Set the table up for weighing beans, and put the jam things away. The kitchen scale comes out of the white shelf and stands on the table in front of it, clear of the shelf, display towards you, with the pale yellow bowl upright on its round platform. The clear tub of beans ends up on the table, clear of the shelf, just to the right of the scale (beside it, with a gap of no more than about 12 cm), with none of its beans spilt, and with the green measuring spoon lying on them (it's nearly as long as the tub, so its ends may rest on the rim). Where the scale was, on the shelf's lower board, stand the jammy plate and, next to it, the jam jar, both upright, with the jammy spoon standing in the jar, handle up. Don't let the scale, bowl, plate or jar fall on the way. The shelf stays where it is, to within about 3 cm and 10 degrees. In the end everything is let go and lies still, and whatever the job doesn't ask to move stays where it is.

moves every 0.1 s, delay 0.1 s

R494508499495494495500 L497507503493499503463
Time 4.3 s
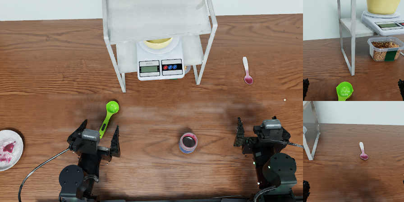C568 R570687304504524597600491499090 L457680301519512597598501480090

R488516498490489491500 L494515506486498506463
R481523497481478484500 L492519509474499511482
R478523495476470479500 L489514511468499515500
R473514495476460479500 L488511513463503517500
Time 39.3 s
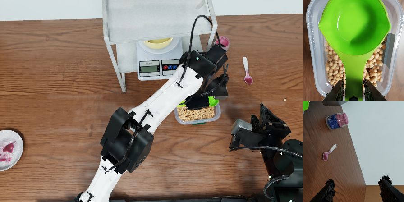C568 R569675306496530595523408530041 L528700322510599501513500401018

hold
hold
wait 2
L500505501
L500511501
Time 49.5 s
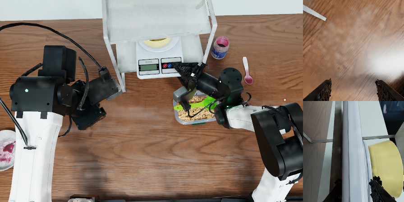C568 R510681348417504555498400504023 L460659304522595521555506417043

R501476498505499502490
R501478498505499502490
R501481499505499502490
R501485499505500502490
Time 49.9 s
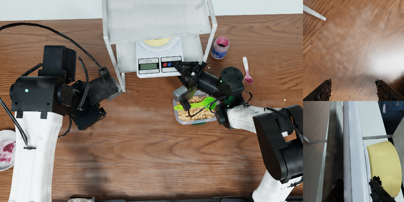C568 R510679347417503556499400504023 L460659304522595521555506417043

R501488500504500501490
R501492500503500501490
R501495500
hold
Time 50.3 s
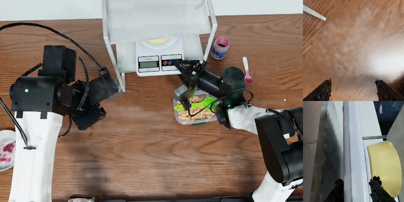C568 R510676347417500556500400501023 L460659304522595521555506417043

hold
hold
hold
hold
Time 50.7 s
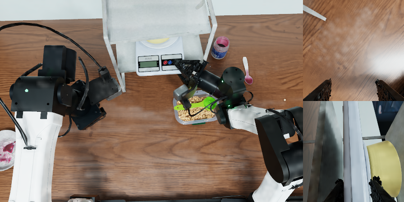C568 R510676347417500555500400500023 L460659304522595521555506417043

hold
hold
R500501491 L500500500500500500464
R501501482 L500500500500500500464
R504504468 L500500500500500500485
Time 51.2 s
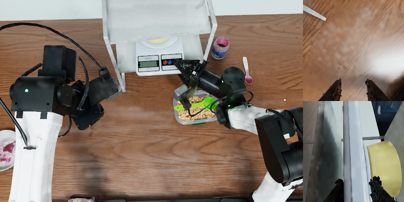C568 R510674346417498555501400498023 L460659304522595521555506417006

R504508457
R501512451496499498490
R500513451496499498490
R498513453497499499490
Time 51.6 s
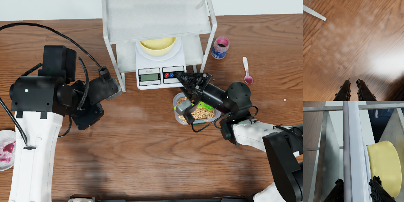C568 R510673333415498553501400497023 L460659304522595521555506417005

R495513454497498499490
R490515455496497498490
R487515456495496498490
R483515458496494498490 L509490504501501496500
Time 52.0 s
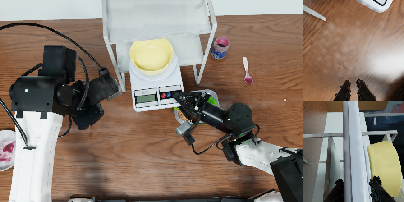C568 R506671315412496546502400496023 L460659304522595521555506417005

R482516460495494497490 L518480508503502493500
R481518463495494497490 L537472520505505489500
R482517466495494497490 L554472529503507487500
R487518474496496497490 L562486534500509490500
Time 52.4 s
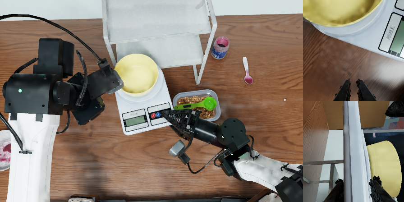C568 R499671303407496537503400497023 L465650308528592529552511416005

R492517481496498497490 L561498535498508494500
R498517490496501497490 L545510527497505499500
R502516495496503497490 L532517519497503502500
R504516499496503497490 L518527509497500503500
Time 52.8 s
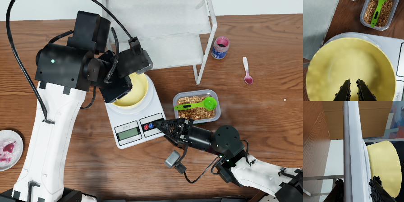C568 R495672297405496532503400497023 L481647317535590527544509411005

R504516499496503497490 L512535506
R504516499496502497490 L507544499496499502500
R504516499496502497490 L505541494496499502500
R503513499497502497490 L505524492
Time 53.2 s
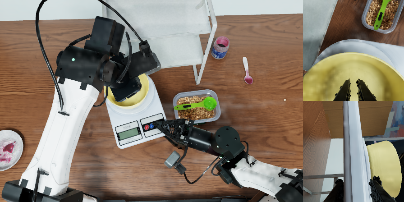C568 R496673297406497533502400498023 L485657321534590527544510411005

R501509500498501498490 L505512493
R500506500 L504507495
R500505499 L504506496
R499505499 L504507496
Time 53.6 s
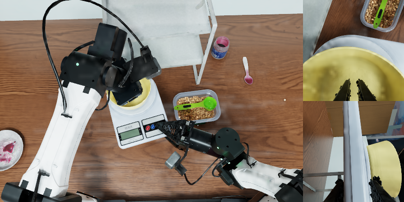C568 R497674297406499534501400499023 L485660320534590526544509411005

R499504499 L504507496
R499503500 L503506497
R500503500 L501503498
R500503500
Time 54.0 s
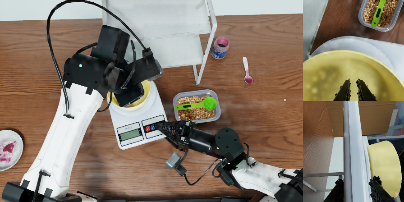C568 R496675297406499534501400500023 L486662319533591525544508411005

hold
hold
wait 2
R500510500499500497490 L501513499
R499519500498500495490 L502526498
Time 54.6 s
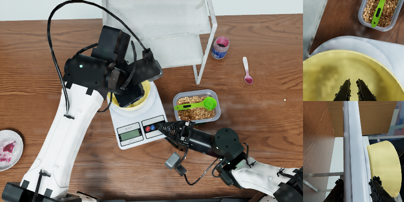C568 R496676297406500534500400500023 L486662319534591526544509411005

R499530500497500493490 L500540495
R500536500497500491490 L499546495
R500537500498500491490 L498548495
R499535500499500491490 L498547496
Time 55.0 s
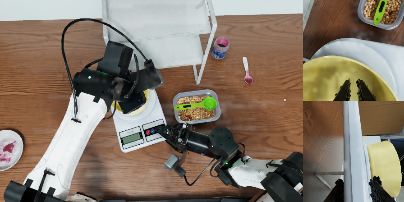C568 R497687296406510534491401506023 L487675319534590526544510411005

R499532500500500492490 L498544496
R499530500500500492490 L497540496
R500527500500500492490 L497537497
R499525500500499492490 L496535498
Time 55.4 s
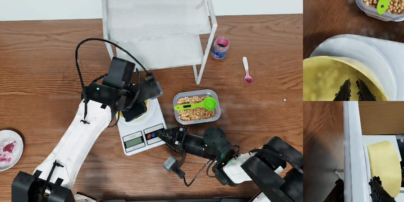C568 R497699297408522534481402510023 L486690318534590527544510411005

R498522501500499494490 L496532499
R498520501500499495490 L496531499497500501500
R497514502 L496528499496500501500
R495508503 L496527499496500501500
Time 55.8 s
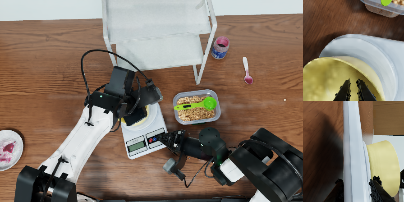C568 R498709296411531533472405513023 L486699318534590528544511411005

R495502503503499501490 L496520499496500501500
R495500502 L496515498496500501500
R496498502 L497512499496500501500
R496498502 L497511499496501501500
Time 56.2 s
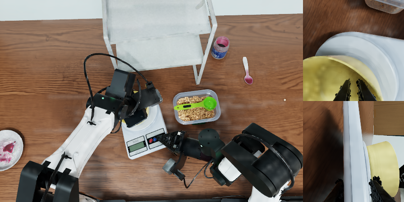C568 R498710296411530533472405511023 L486701318534590528544511411005

R496498502 L497511499496501501500
R496498502 L497511500496500501500
R496498502 L498508500
R496498502 L498503500
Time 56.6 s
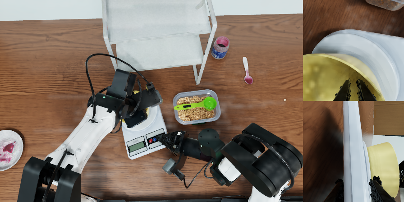C568 R498710296411530533472405510023 L486703317533591526544509411005

R497498502
R498498501
R499498501
R499498500
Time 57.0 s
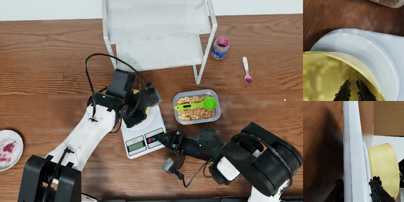C568 R497710296411530533472405510023 L485704318533591525544509411005

R499498500
R499498500
R499498500
R499498500
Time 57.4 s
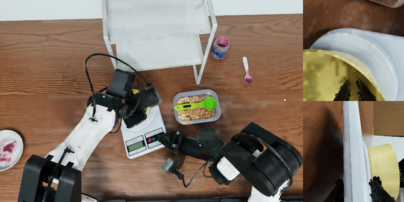C568 R497710296410530533472405510023 L485704317533591524544508410005

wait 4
L501499502
L501499502
L501499502
hold
hold
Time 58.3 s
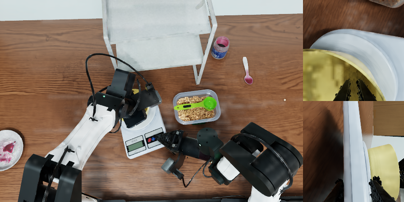C568 R497710297410530533472405510023 L485704317533591524544508410005

hold
hold
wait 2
R500499500500500500522 L501503499
R500500500500500500522 L502506499
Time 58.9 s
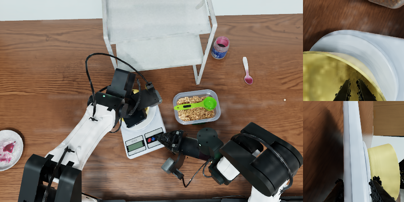C568 R497710296410530533472404510024 L485704318534591525544508410005

R501505500499500499517 L503510499
R502513501498501497500 L502513496
R503519501498501496500 L500516494
R503524501497502495500 L499519491
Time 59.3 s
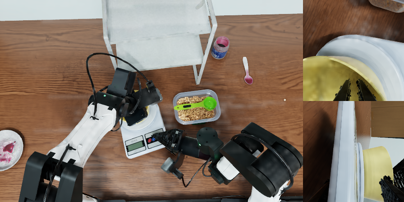C568 R496709297409528532473404508043 L486704320534590527544510411005

R505529499496502494500 L499518489497500501500
R506529499496502493500 L498514489497500501500
R511528497496502492500 L499500490497500501500
R516527495496502491500 L499488491
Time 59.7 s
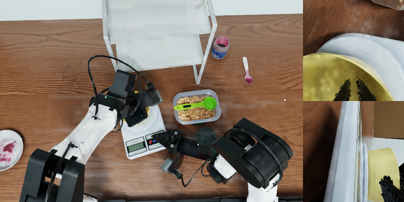C568 R496713297410530531472405509043 L486707319534590527544510411005

R523524493495502491500 L500473493
R529524489493502490500 L503457502503500499500
R537521485493502489500 L504454505506500498500
R539514482494502489500 L504458504506500498500
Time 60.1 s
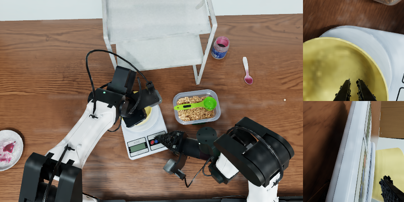C568 R501716296412537531465407511043 L485699317533592522544506410005

R536510481495501490500 L502474501504500499500
R533510482495500491500 L502484500503500499500
R524511485496500494500 L502490498
R516512487496500495500 L502491498
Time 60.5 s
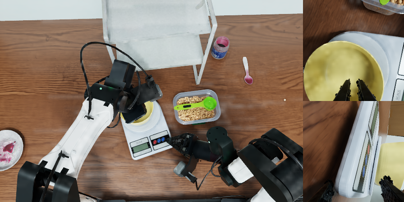C568 R509715294415542532459409511043 L486695318533592523544507410005

R512515487495500496500 L502491498
R512514488494501496500 L502491498
R512515488494501496500 L502492498
R512515488494501496500 L501495498
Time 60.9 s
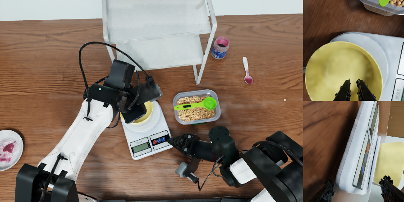C568 R509715293415543531458410511043 L486693318533591524544508410005

R509512491495501497500 L501498499
R505508495496501498500
R504507497497501498500
R503505498
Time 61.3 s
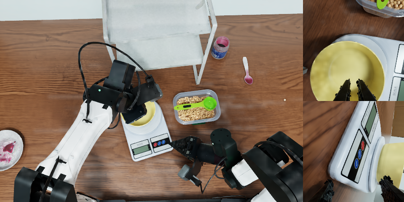C568 R511717291416545530457411514043 L486692318534591525544508410005

R502503499
R501503499
hold
hold
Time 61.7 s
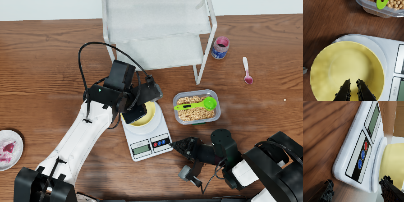C568 R512718291417546530456411515043 L486692318534591525544508410005

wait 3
R504493505498503500514 L487502499499496502537
R508484510496506501514 L475504497498491503537
R515462522495512504507 L453506495497482507518
R519447532494517506500 L433511493495473510500
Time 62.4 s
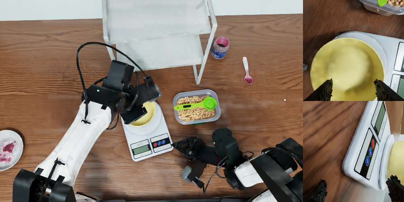C568 R515719290420552529453415524056 L483692317532591526547508412041

R525432546490526509500 L417518488491465515500
R530425555485532510500 L411521486489460518500
R536432558478538512500 L408522484489456521500
R539440559475542513500 L406522482490454523500
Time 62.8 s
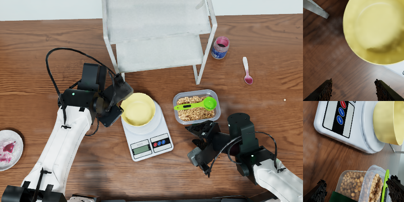C568 R526704300429558540466422553056 L460694315511596526573510433042

R541456557472545513500 L404521480490453525500
R541467556470546513500 L403522477490452527500
R542481556468547514500 L404524475489452527500
R542487557469549513500 L404523473489453526500
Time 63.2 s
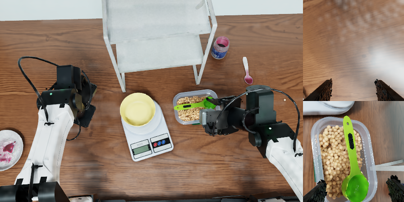C568 R541694318447570547511450586056 L428698311475596514594527478042

R544493559470550512500 L405520473491454525500
R545497560471551511500 L405517475493456525500
R549501564473553510500 L416519479496463522500
R551504566474554508500 L426525478496468519500
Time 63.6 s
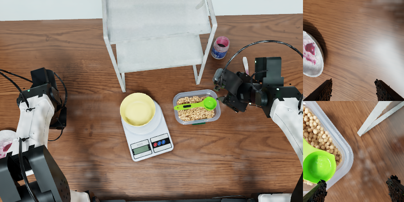C568 R553696333462583542552482583056 L403704305456590492589544513042

R555505569477555505500 L448526479496480513500
R559506571479555502500 L463525482496489508500
R559506568482553499500 L480517485495495505500
R558507565484550496500 L491515483493497502500
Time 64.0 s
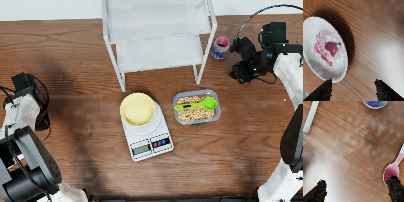C568 R568701353480594528589505546056 L386709303448584485577554532042

R545510551489540493500 L496515483492499500500
R534512541494531491500 L497514484492499500500
R520515526498520493500 L497514484493499500500
R512516519502512495500 L497514484493499500500
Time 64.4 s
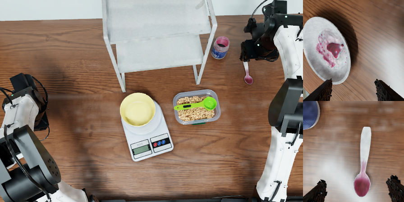C568 R580708367495599516600504509057 L385710302447583484577555533042

R506509512502506497500 L497512486494499500500
R503502508502503498500 L498507492496499500500
R501500506 L499503497
R501497506 L499500499
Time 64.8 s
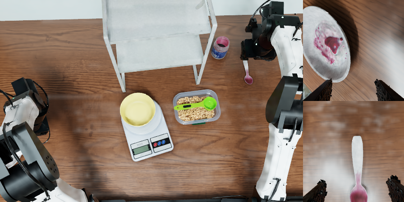C568 R582712370498599516600502502057 L385713299447582479577557530042

R501497506
R501497506
R500497506
R500497505
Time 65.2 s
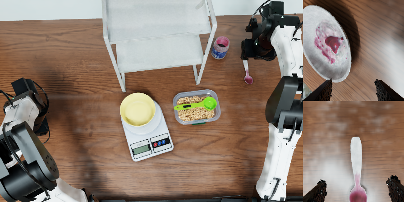C568 R582712370499599517600501501057 L385713298447582478576557530042

R500498503
hold
hold
hold
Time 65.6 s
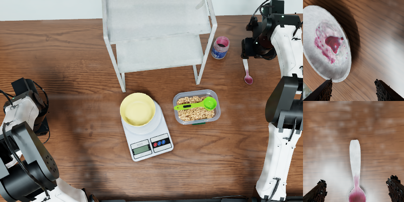C568 R583711371499598517600500501057 L385713298447582478576557530042

L494507497
L487513495
L485518492
L488520490497502498500
L492516493498503498500
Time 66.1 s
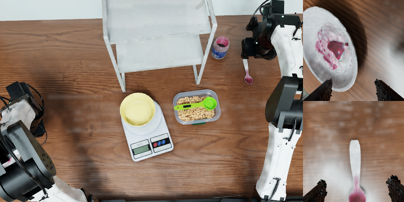C568 R583711371499598518600500501057 L379717297446582478575558533042

L495513494498503498500
L496511496498502498500
L497512497499502498500
L496512498
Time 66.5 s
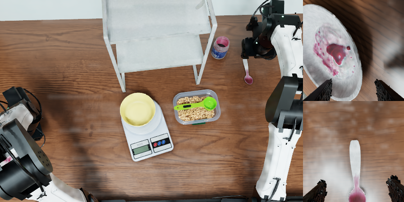C568 R583711371499598518600500501057 L377720295446581478575558531042

L496511497
L499509498
L502506499
L503504501
